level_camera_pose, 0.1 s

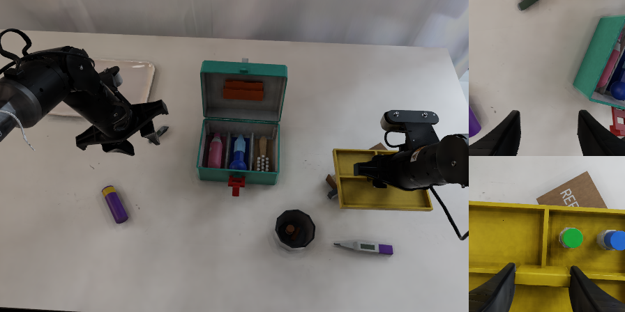R 279 558 281, -3 94 35, 100 4 -2, 44. L -172 546 343, 26 96 9, 92 -27 28, 46. Camera 693, 0 87 50, 100 -1 0
R570639320497594535600504498044 L457636336526596509592473528046

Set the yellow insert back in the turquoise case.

R560640324497593536600505496000 L454635335527596509591472530045
